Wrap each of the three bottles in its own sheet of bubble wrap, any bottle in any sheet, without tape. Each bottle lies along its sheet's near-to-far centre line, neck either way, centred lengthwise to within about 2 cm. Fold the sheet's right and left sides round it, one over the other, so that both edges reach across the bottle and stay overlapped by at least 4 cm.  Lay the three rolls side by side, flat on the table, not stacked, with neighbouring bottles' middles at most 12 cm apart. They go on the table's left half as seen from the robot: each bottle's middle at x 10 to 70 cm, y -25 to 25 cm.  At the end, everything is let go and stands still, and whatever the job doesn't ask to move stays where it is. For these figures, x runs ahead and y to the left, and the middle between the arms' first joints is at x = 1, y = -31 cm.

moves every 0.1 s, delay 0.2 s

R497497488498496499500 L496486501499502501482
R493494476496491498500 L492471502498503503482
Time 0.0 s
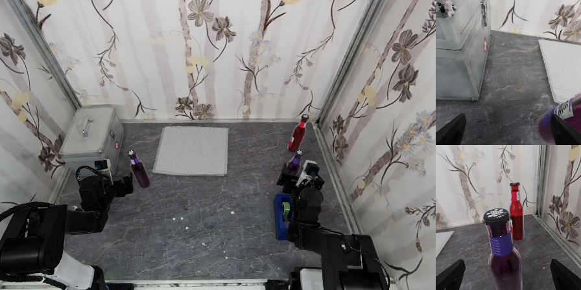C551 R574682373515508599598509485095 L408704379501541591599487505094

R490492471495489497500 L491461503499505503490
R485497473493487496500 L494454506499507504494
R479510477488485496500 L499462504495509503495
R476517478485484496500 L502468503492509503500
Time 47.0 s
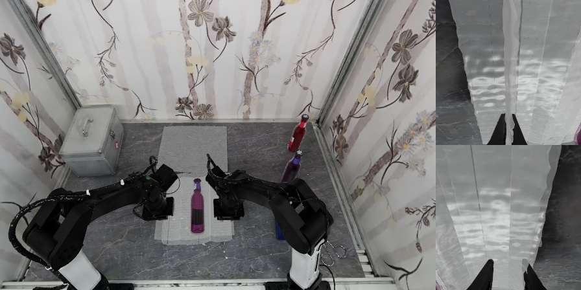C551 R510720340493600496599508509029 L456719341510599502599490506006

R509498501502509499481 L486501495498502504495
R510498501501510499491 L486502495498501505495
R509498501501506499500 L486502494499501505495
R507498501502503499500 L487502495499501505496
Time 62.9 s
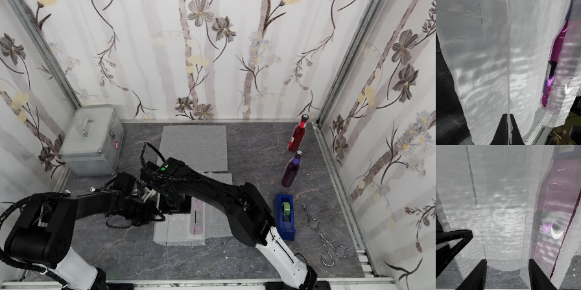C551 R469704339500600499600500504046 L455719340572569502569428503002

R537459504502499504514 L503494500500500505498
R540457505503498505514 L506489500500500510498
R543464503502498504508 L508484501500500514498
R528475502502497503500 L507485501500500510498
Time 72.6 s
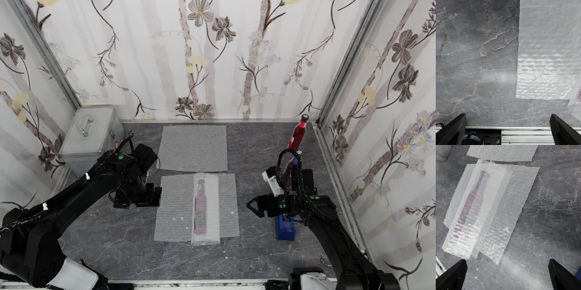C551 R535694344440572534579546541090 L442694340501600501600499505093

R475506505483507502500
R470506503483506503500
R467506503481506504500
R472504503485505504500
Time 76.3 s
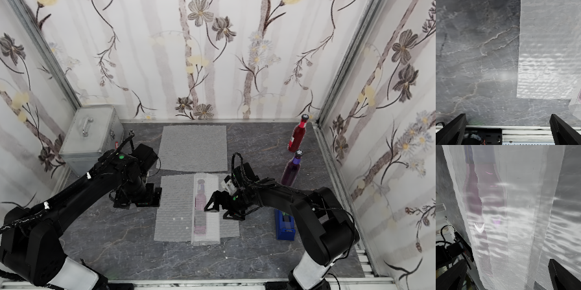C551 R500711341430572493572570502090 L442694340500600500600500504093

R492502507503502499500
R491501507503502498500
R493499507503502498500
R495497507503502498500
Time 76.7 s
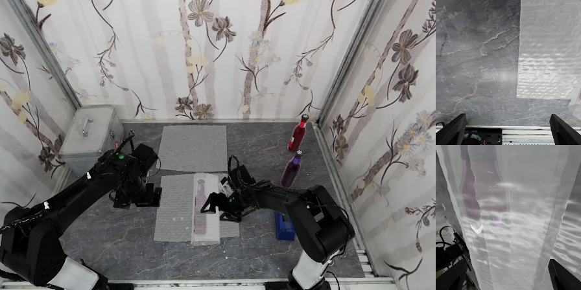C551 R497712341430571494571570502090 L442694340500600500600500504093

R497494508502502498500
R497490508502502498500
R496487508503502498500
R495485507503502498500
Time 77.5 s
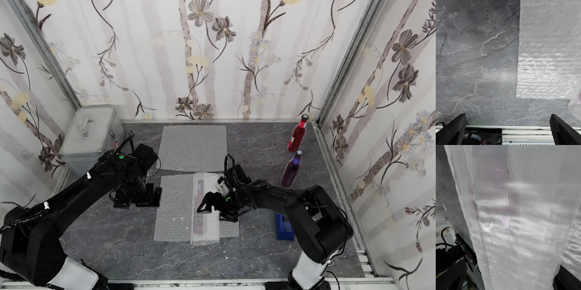C551 R494711341431572493572570501090 L442694340500600500600500504093

R499487508505501499500
R500487508505501500500
R500488507505501500500
R500488507505501500500
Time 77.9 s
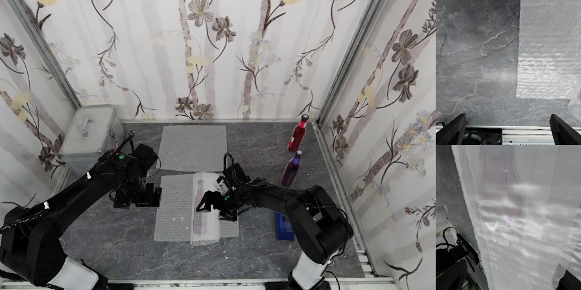C551 R494710341431572493572569500090 L442694340500600500600500504093

R499489507504501500500
R499493506503501500500
R500497503
hold
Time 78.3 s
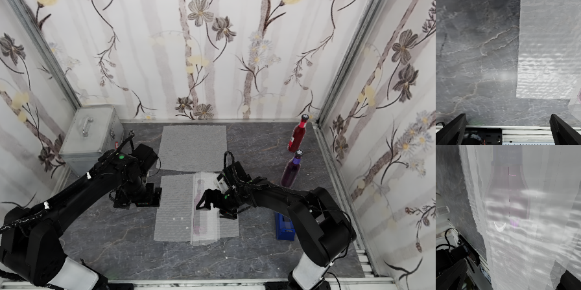C551 R493707342431572496572569502090 L442694340500600500600500504093

hold
hold
hold
R501504499
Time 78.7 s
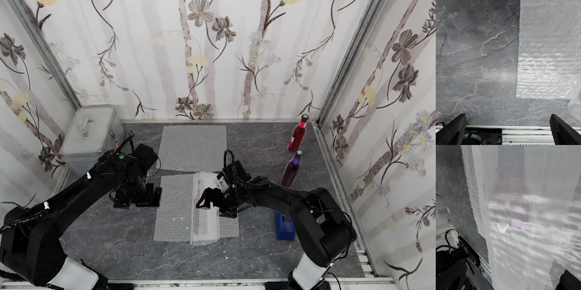C551 R493707343431572497572569502090 L442694340500600500600500504093

R501507499
R499508499
R497510499
R493510499
R490511498
R487510498
R486509499
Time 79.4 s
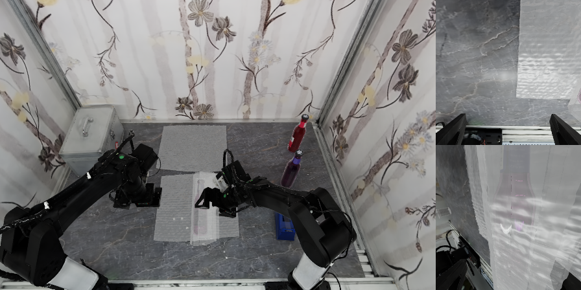C551 R492706343430572498572570503090 L442694340500600500600500504093

R486505501
R486501504
R487498505
R489498504
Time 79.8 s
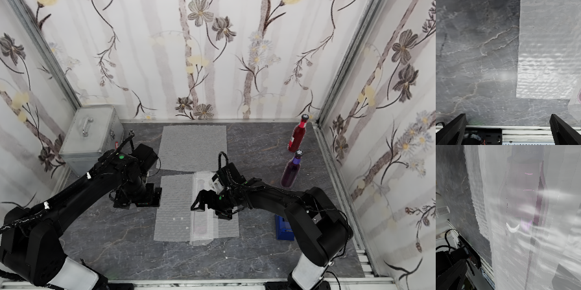C551 R489707341431572496572569503090 L442694340500600500600500504093

R490499503
R491499501
R490498501
R491498501
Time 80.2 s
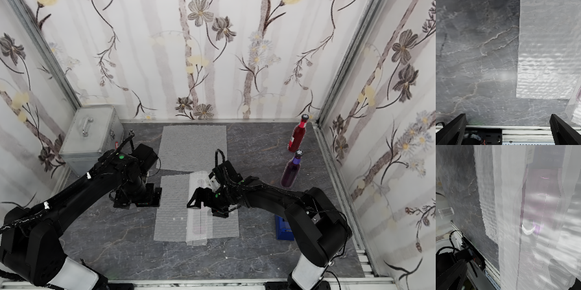C551 R486704342430572498572570503090 L442694340500600500600500504093

R492499501
R494501501
R496504500
R497505500
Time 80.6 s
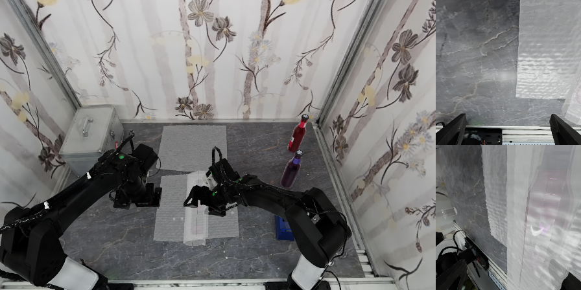C551 R483701342430572498572570503090 L442694340500600500600500504093

R498506500
R498506501
R498506501
R498506501
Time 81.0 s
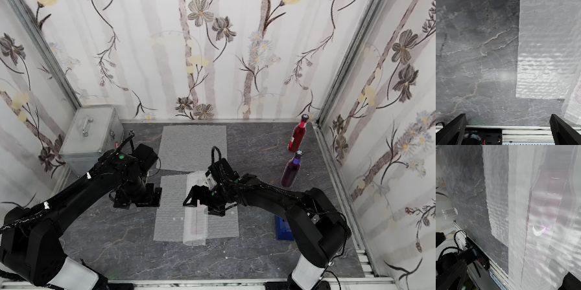C551 R483701342430572498572570503090 L442694340500600500600500504093

R498506501
R499505500
R499503500
R499502499
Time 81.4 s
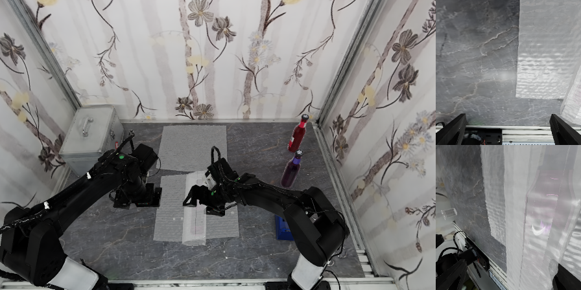C551 R483702342431572497572569502090 L442694340500600500600500504093

R499502499
hold
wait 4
L506505506500500493486
L512510512500500485486
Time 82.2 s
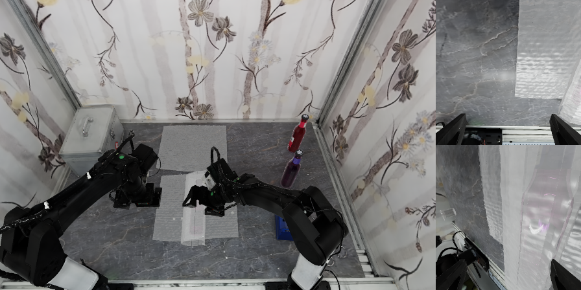C551 R482702342431572497572569502090 L442694340500600500600500504093

L518514517500500479478
L521518518500500476485
L524519518500502474478
L527517519501502472485
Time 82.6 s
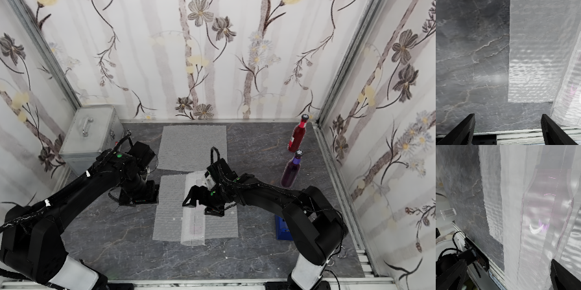C551 R482702342431572497572569502090 L444696344510599501599490506070

L528516520501502471478
L528514521502502471485
L529514520502503471478
L529513520503503471485
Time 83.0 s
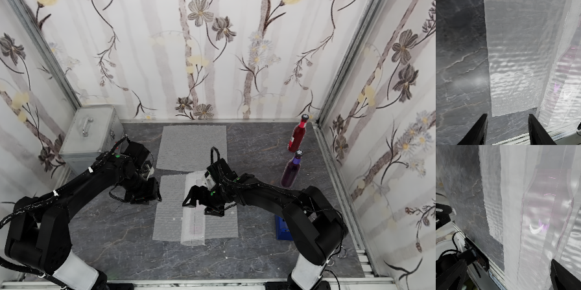C551 R482702342431572497572569502090 L449702349532595500594468507041

L530515517503502472480
L531517515503502473487
L534522511503502475482
L534523509503501477488
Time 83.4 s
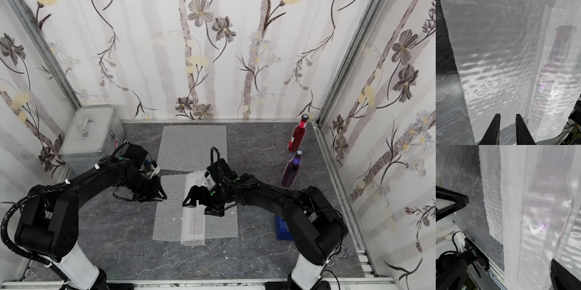C551 R482702342431572497572569502090 L456708355553585501585447506015

L527516506503500482500
L525505506503500486500
L524497505503501490500
L524495503502501492500
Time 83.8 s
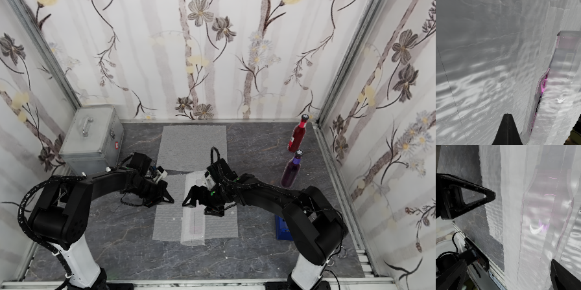C551 R482702342431572497572569502090 L463717356565576501575435507000

L522496501501501494500
L520495501500500495500
L519494501500500495500
L514494502500499496500
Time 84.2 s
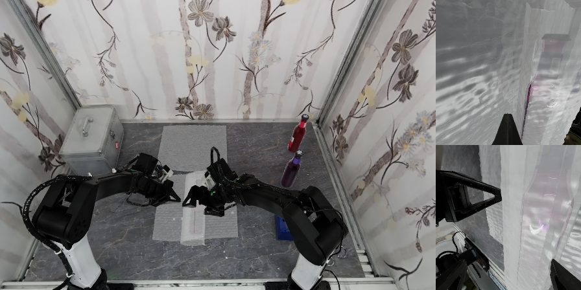C551 R482702342431572497572569502090 L469716357568573502573432504000

L512493503500499496500
L511492504501499496500
L510492505501500497500
L511491505502500497500
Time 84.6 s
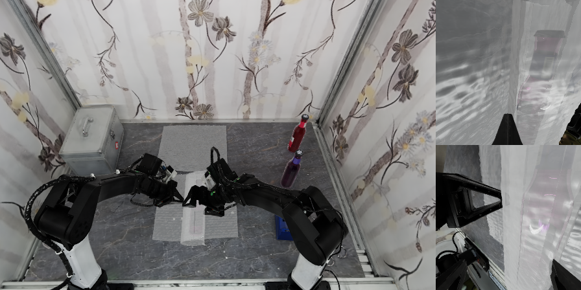C551 R482702342431572497572569502090 L472716357569572502572431506000

L510490505502500497500
L508492503
L507491503
L506491503
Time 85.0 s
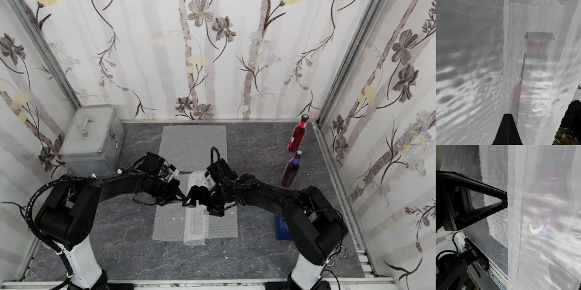C551 R482702342431572497572569502090 L474714357570572502572430505000

L505492503
L504493503
L503493503
L503493503502500498500
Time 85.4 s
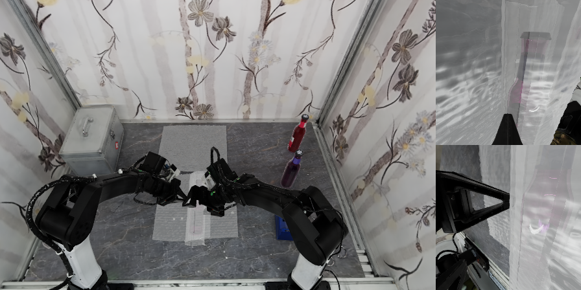C551 R482702342431572497572569502090 L475714357570572502572430506000

L503493503502501498500
L503494503502501498500
L503494502
L502496500
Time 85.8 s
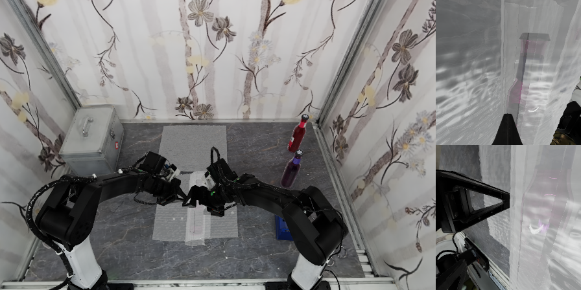C551 R482702342431572497572569502090 L476713358570572502571430506000

L501497500
L501497500
L501497500
L501497500
L501497500
L501498500
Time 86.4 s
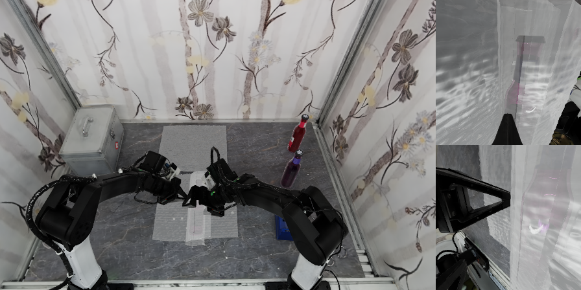C551 R482702342431572497572569502090 L476713358570571502571430505000

hold
hold
hold
hold
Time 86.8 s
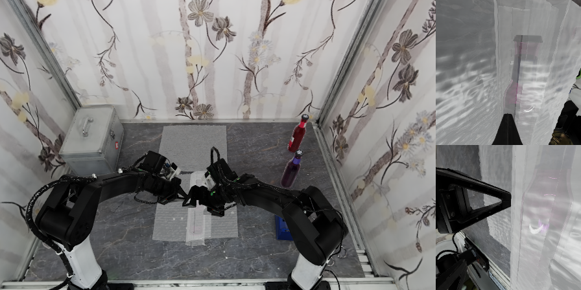C551 R482702342431572497572569502090 L476712358571571502571429505000

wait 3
R511501500 L497498499500500502500
R520502501 L495495499500499503500
R534500501 L490488498499499509514
R542491504 L485482498499499514514
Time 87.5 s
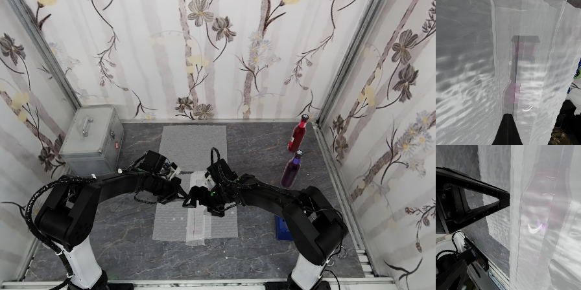C551 R483703342431573496573569502090 L476712358571570502570429504000

R543478505504499503500 L487481495499499520525
R541472503504497503500 L488485489498499524514
R530476499503496502500 L489496485496499523508
R530476498504496500500 L490501483495498525514
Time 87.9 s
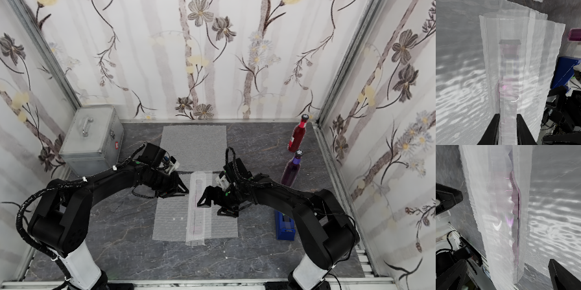C551 R496703343432573497574568499090 L475703359565576504576435501023

R532474499506497499500 L491501483494496527514
R526473501507497499500 L492501486495496523508
R531476506512498498500 L495501487496495524514
R535482509516498496500 L494506486495494528514
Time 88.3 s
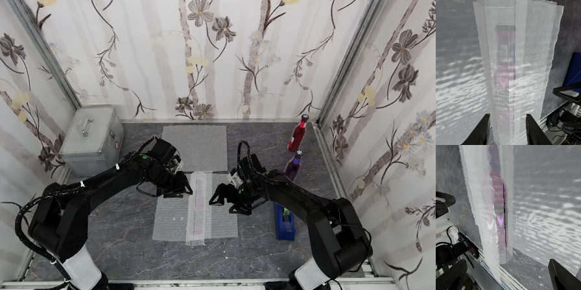C551 R507699343433575498575567501090 L478699355550586503587450499040

R530487508514499496500 L492508490495494525508
R536493509516500494500 L497512490495494526515
R539497508518499492500 L496517489494493529515
R533498506515499493500 L494518492495493526508
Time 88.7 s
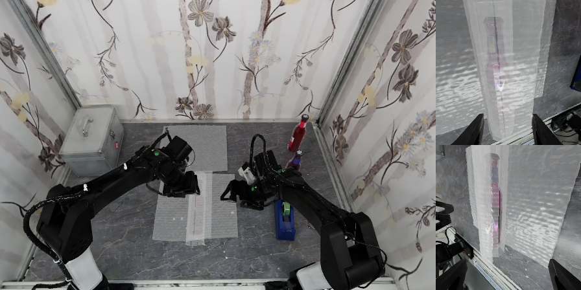C551 R516694345434575507576565508090 L482694351536593503593464498057

R537496509518499493500 L497517491496494527516
R539495511521498493500 L496516490496494530516
R533496509518498494500 L494514494497494526508
R536494512521497495500 L487515495497495521500
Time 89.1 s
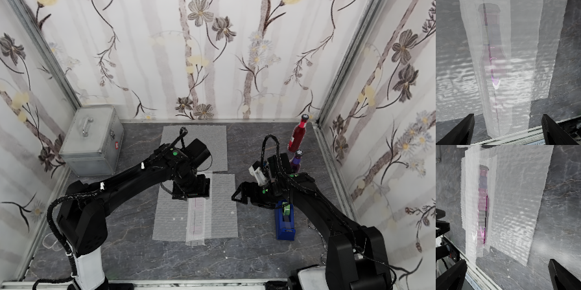C551 R526694346438577517579560516090 L487695349520598502598480499079

R538493515523496495500 L478515494496494516500
R531493512520497496500 L478514498497494513500
R532491512522495497500 L483513501498495511500
R532489513525493498500 L484513502498496510500
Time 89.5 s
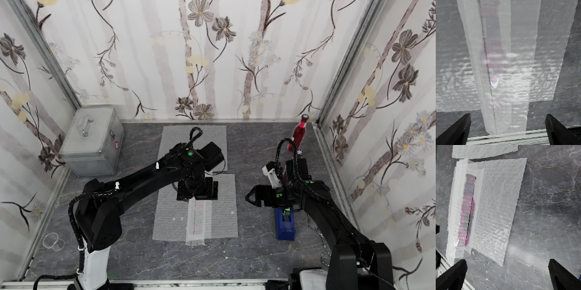C551 R538695349443576530582552523090 L489695347508600501600492500083

R527489511522494499500 L487512502498497508500
R529489512524493500500 L491508502499498506500
R530487512526491500500 L496503501500499503500
R526487511523493501500
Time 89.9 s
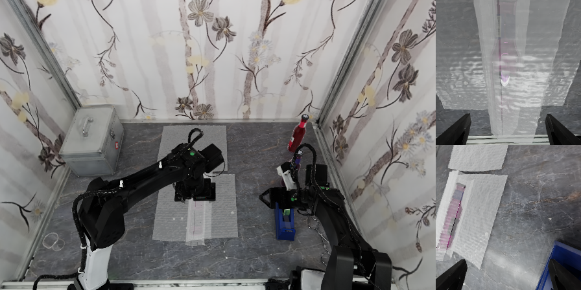C551 R549696351444572541583546532090 L485698347501600499600499503083

R528488512524492501495
R528489511526490502495
R524491509522491502500 L502500499
R527491511524491501500 L502500499
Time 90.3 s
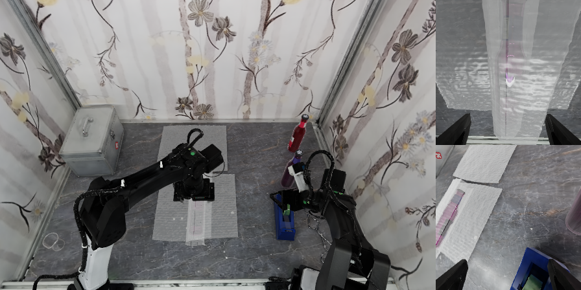C551 R559695354442562552581539543087 L484699348499600500600501504083

R526490513527490501500
R529492520530492501500
R530492526532494499500
R518487522527495497500
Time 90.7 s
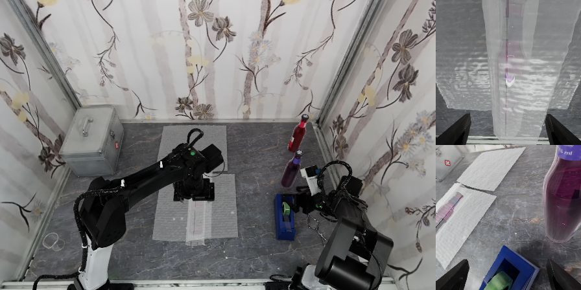C551 R568697356438551559578534553086 L484699348499600500600501504083

R516488522526496497500
R516490520524497497500
R517496519522498499500
R512495513516498499500
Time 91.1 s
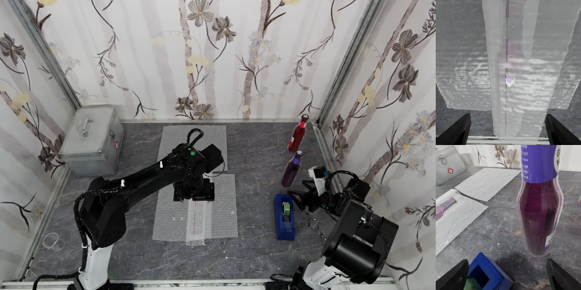C551 R574697363436538567576520561086 L484699348499600500600501504083

R511492512515499499500
R511491511514499500500
R511494509512499501500
R510496508510499502500
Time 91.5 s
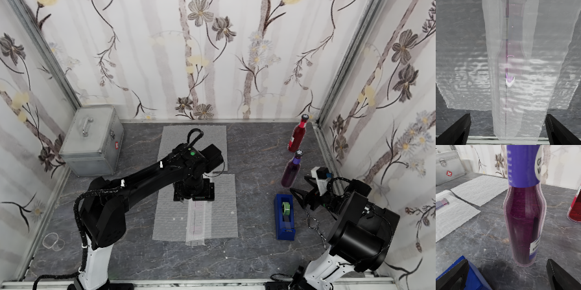C551 R577699367436530571576510565086 L484699348499600500600501504083

R509495508510499501500
R509495507509499501500
R509496507509499501500
R508495504507499501500
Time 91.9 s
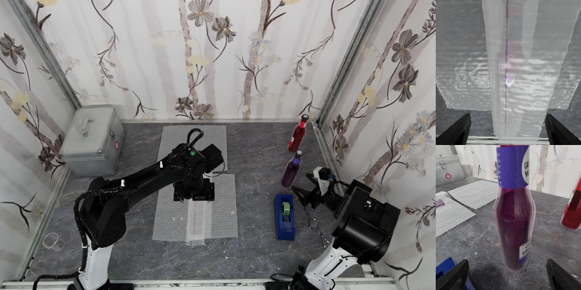C551 R579699369435524573575504566086 L484699348499600500600501504083

R506495502505499501500
R504494500503499501500
R504495500
R504496500
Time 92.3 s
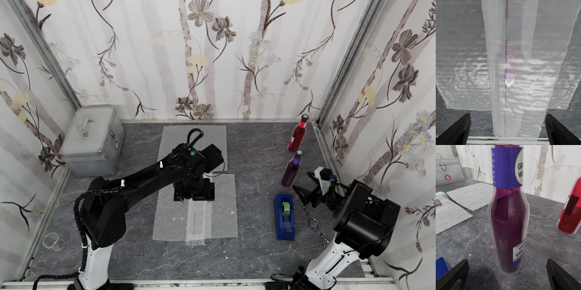C551 R581700371435520573575501566086 L484699348499600500600501504083

R504496500
R504496501
R503497501
R502498501
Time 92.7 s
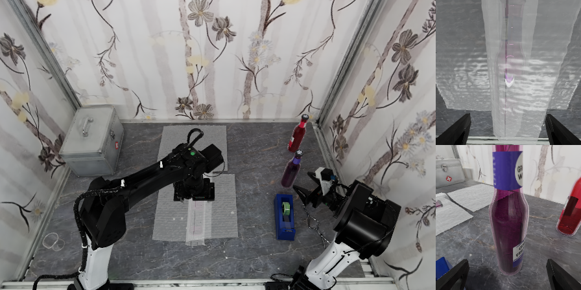C551 R581699371435519573575501566086 L484699348499600500600501504083

R500499501
hold
hold
L500515500
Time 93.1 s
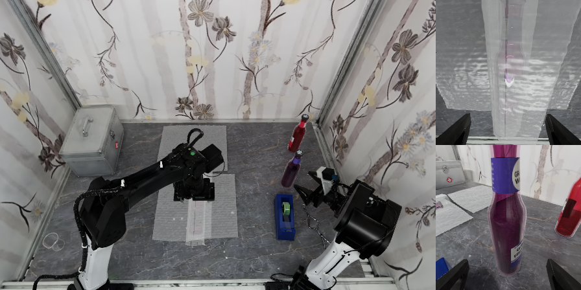C551 R582698371434518573575500567086 L484699348499600500600501504083

L500530500
L499530499
L500533500
L503535503
L502542502
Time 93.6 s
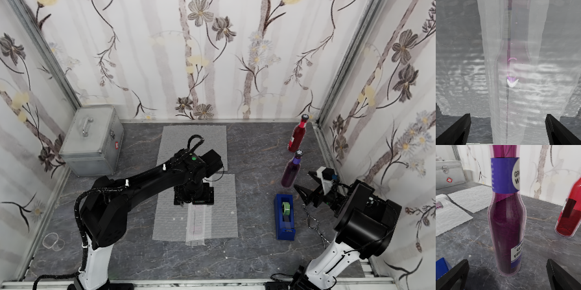C551 R582698371434518573575501567086 L484706347498600499600502504083

L501546502
L502534502
L503520503
L504509503502500498486
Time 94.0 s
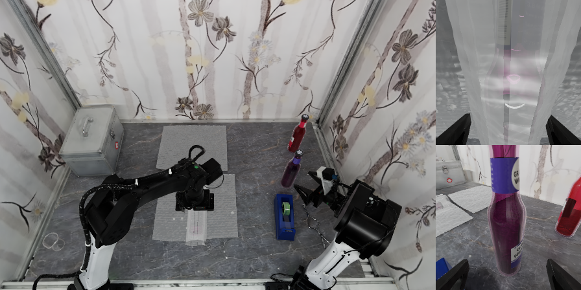C551 R582698371434518573575501567086 L484717347498600498600502504083

L501507501501499500486
L499507499500499501480
L499507499499499501487
L499507499499499501476
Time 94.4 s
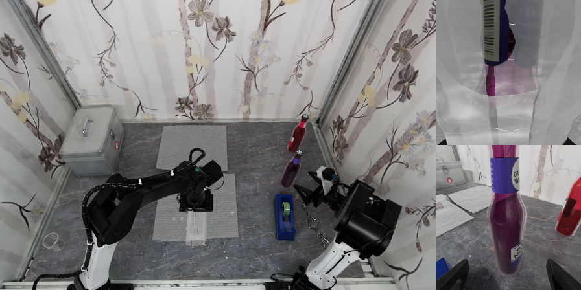C551 R582698371434518573575501567086 L485720348500600500600500504068

L500507498499499500480
L500508496498499500482
L499509494497500500484
L499498494496500500484
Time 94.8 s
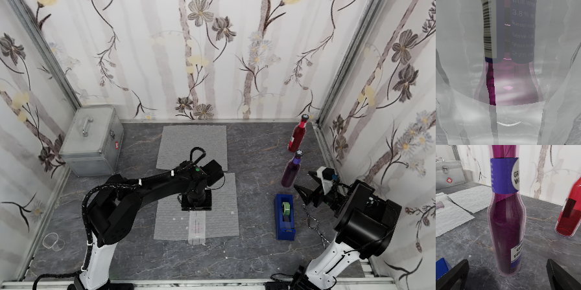C551 R582698371434518573575501567086 L485719349499600503600501504056

L499487494496500500484
L499470493496500500490
L499454493496500500490
L499458495
